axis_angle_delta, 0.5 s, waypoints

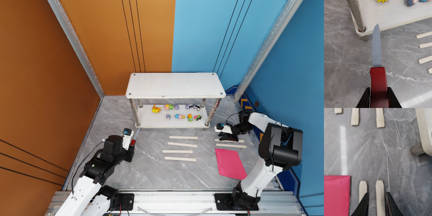R 329 -312 47, 3 53 -85, 99 -10 -3, 26. L 230 227 141, 66 -23 -71, -32 -95 0, 26. Camera -53 58 797, 64 0 -77, 0 -100 -1

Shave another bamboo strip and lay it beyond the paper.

right position: 0.1 0.0 0.9; rotation: -0.28 -0.96 0.08 0.9
left gripper: 0.0
